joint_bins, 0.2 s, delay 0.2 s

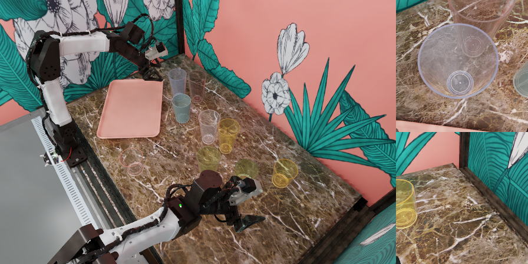R joints 5 65 28 16 31 9, 351 -366 177, 83 -46 -32, -47 -88 3, 92. L joints 10 99 79 -33 26 29, 455 308 165, 60 -34 -72, -48 -88 2, 92. Camera 39 -508 873, 38 50 -78, 79 -61 0

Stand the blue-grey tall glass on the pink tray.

151 131 141 109 134 136 255 121 148 133 146 124 121 255
